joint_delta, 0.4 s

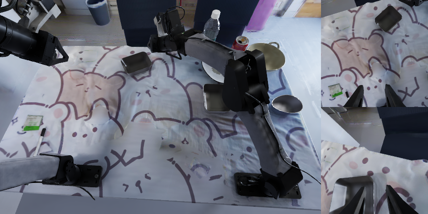R joints 35 147 131 -20 -8 22, 552 83 100, 57 57 -60, 42 -82 -38, 33. L joints -4 75 97 -84 5 11, 270 299 310, 46 -12 -88, -27 -96 -1, 34. Camera -32 5 617, 46 5 -89, 5 -100 -3

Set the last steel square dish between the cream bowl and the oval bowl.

R515519503504508514501 L500500500500500500499
